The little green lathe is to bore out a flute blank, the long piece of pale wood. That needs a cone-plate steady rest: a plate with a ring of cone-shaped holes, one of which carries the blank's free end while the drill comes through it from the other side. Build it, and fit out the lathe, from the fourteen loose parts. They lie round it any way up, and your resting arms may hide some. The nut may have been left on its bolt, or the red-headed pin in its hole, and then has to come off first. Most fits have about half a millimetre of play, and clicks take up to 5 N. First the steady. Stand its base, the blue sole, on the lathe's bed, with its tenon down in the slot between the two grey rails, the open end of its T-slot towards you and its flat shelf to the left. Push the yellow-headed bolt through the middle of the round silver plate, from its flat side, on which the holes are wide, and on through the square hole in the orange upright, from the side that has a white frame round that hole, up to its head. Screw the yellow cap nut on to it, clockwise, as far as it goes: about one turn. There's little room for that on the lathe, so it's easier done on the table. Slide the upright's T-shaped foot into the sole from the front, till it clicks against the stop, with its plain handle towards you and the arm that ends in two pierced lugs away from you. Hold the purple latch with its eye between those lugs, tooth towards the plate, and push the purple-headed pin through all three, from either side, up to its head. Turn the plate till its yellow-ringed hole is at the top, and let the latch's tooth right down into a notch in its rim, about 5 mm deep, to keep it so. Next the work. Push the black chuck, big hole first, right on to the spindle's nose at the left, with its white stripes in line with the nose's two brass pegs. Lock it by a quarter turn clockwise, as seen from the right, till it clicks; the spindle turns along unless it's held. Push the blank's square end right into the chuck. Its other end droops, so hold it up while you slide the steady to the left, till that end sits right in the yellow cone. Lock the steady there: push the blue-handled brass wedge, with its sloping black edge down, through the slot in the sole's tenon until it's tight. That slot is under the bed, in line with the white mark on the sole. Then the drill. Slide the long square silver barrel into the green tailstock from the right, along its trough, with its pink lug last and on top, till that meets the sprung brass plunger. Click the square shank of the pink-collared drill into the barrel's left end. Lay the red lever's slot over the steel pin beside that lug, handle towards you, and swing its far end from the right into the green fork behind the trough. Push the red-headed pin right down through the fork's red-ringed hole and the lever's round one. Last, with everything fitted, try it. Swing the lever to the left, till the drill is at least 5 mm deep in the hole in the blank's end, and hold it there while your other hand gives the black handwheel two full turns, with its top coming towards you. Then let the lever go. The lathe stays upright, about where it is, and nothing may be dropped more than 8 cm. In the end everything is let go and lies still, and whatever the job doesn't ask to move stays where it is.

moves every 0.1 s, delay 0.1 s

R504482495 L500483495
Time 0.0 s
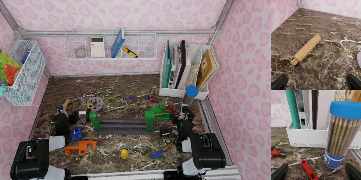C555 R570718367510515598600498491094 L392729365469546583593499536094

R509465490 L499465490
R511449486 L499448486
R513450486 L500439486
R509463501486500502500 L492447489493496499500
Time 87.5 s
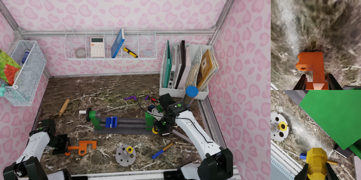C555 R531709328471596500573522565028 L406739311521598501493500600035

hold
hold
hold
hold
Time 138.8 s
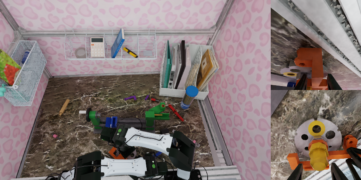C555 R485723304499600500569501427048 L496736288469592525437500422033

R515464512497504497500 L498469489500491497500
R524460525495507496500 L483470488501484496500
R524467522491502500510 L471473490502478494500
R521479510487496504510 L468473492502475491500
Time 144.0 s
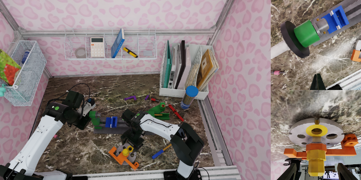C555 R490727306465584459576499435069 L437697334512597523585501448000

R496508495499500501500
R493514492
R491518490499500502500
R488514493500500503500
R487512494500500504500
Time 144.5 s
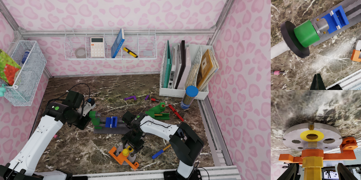C555 R490730304466584458576498435069 L437697334512597523585501448000

R486511496500500504500
R487511495500499503500
R488511495
R490510495
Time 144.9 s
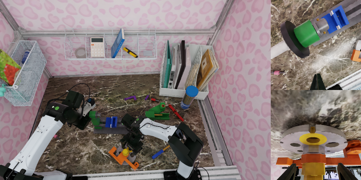C555 R488733303464584459575500434069 L437697334512597523585501448000

R491511495
R491513494
R491514493
R492513494
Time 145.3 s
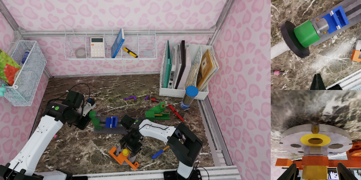C555 R487734302464584460575501434069 L437697334512597523585501448000

R493510496
R494507497
R495507497
R495507496
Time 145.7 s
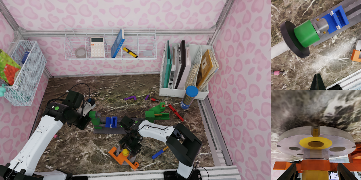C555 R486735302463584460575501434069 L437697334512597523585501448000

R496506496
R498503497
hold
hold
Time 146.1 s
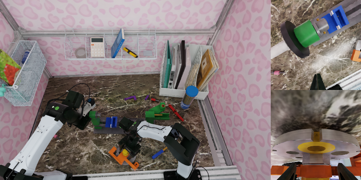C555 R486737301464583458576500435069 L437697334512597523585501448000

hold
hold
hold
R500500500500500500460
R500500500500500500460
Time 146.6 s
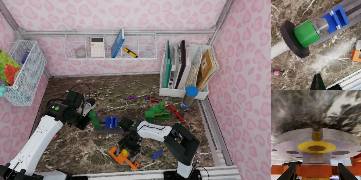C555 R485737301464583458576501435060 L437697334512597523585501448000

R500500500500500500460
R501500500499500499460
R501500500499500499460
R501500500499500499460
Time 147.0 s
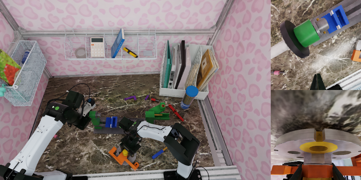C555 R485737301463583458576501435042 L437697334512597523585501448000

hold
hold
hold
hold
hold
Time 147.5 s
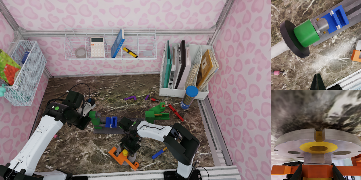C555 R485737301464583458576500435042 L437697333512597523585501448000

hold
R501491500
R501483499
R501471500
R498459501
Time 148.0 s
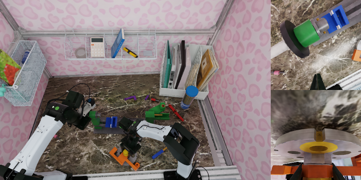C555 R487736300467584456576496435042 L437697333512597523585501448000

R493449505508496507490
R491443508514491512490
R492449508519486514490
R492457507522483515490
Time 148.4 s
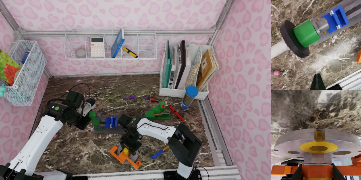C555 R487728302469586459578499437042 L437697333512597523585501448000

R492467507523482514490
R492471509523482514490
R490472512524481515490
R489472514525481516490
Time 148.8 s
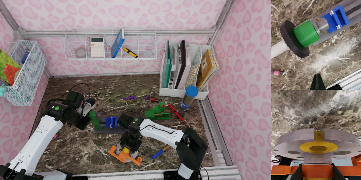C555 R488723302469589467587513451042 L437697333512597523585501448000

R488472515526480516490
R487472515526480517490
R486473515526479517490
R485474516526479517490
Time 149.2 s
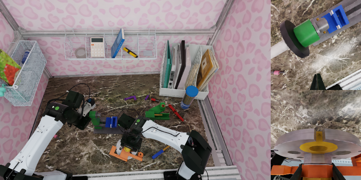C555 R489720304468592476592525470042 L437697333512597523585501448000

R483473517527479517490
R482472518527479517490
R481471519528478517490
R479470520528478518490
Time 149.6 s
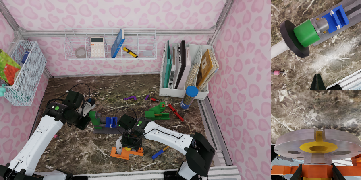C555 R489719306466593484594533493042 L437697333512597523585501448000

R478469520528478518490
R478468521528478518490
R477466522529478519490
R476465522529478519490
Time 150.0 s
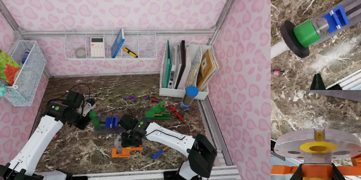C555 R488719309463592491591538517042 L437697333512597523585501448000

R475464523529478520490
R473463524529478520490
R472462525529478520490
R472461526530478521490
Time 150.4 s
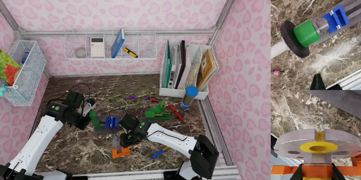C555 R486718311458591495582540541042 L437697333512597523585501448000

R471460527530478521490
R471459527530478522490
R470457527530478522490
R468456527530477523490
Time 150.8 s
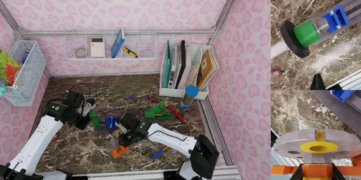C555 R484717314453588499569537562042 L437697333512597523585501448000

R467455526529477524490
R466455525529477524490
R466456525529477524490
R465457525529476525490
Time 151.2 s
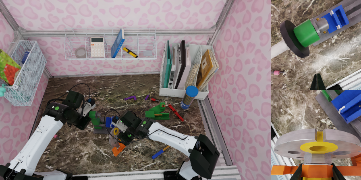C555 R480715318446584502551531580042 L437697333512597523585501448000

R465458525529476525490
R465459526529477525490
R465463525529477525490
R465465524529477526490
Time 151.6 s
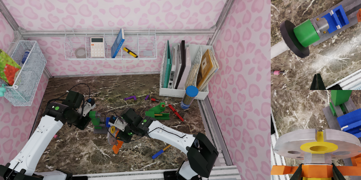C555 R477715322438578501531524592042 L437697333512597523585501448000

R468464521525482524490
R471465519523485523490
R472463518521488523490
R473464518520489522490
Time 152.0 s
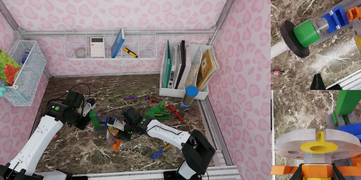C555 R474717325433574500517516597042 L437697333512597523585501448000

R472465518519489522490
R473467517518489521490
R474468516518490521490
R477468514516491519490
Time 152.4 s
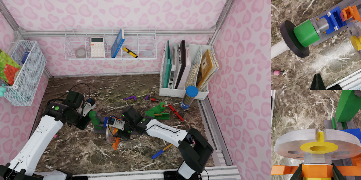C555 R472719327428570500509510599042 L437697333512597523585501448000

R480465512514493518490
R481464511513495517490
R482463510512496516490
R482463510511496516490
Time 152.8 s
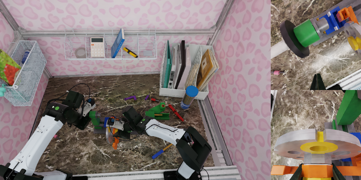C555 R471720328427568499505507600042 L437697333512597523585501448000

R482462510511497516490
R483463511511497515490
R485465512511498514490
R487469511510499512490
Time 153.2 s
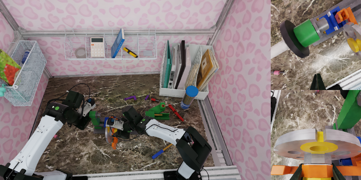C555 R469718328424565498503507600042 L437697333512597523585501448000

R489472510509500510490
R491477509508500508490
R493484507506500506490
R495491505504500503490
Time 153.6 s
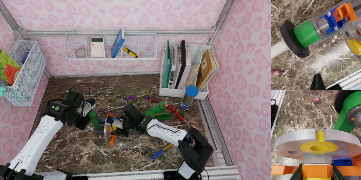C555 R467712330419559500501501600042 L437697333512597523585501448000

R498496504
R499498502
R499499502
R499499502
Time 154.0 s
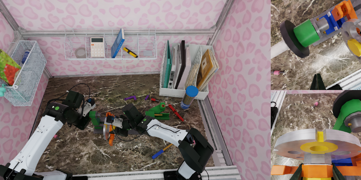C555 R466711330418557501501499600042 L437697333512597523585501448000

R499499502
hold
hold
R501502501
R501502501
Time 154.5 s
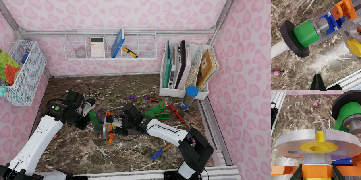C555 R466710331417556502501499600042 L437697333512597523585501448000

R501502501
R501502500
R500505501
R500507502
R499509503
R498510503
R498512504499500500490
R498514505
R498516505
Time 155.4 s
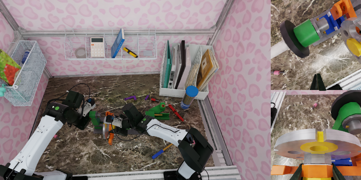C555 R466711331417556502501498600042 L437697333512597523585501448000

R498516504
R497516503
R497516502
R498517502498500501490
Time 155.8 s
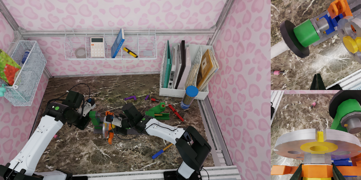C555 R465713333417556503502498600042 L437697333512597523585501448000

R498516502
R499517502
R500520501
R501520498497499499490
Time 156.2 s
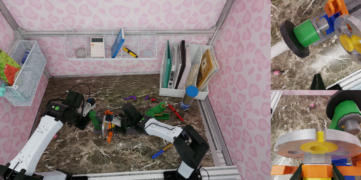C555 R464713334416554504502496600042 L437697333512597523585501448000

R502519496496499499490
R502516495496499499490
R502516495496499499490
R503517494496499498490
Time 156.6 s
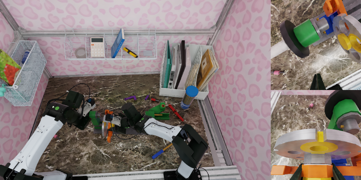C555 R463714335416554504503496600042 L437697333512597522585501448000

R503517494496499498490
R503516494496499498490
R502511496497499499490
R501504498
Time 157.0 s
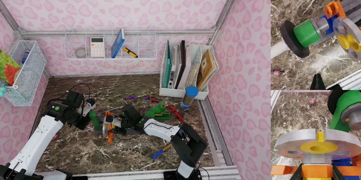C555 R464718334417556503502498600042 L437697333512597522585501448000

hold
R499497500
R499498500
hold
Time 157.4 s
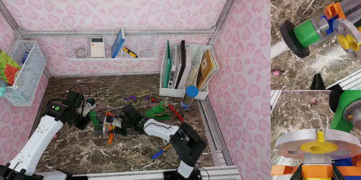C555 R464718334417555502501499600042 L437697333512597522585501448000

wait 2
R500500501
R500500502
R500500503
R500500504
R500500505
R500500505
R499499506
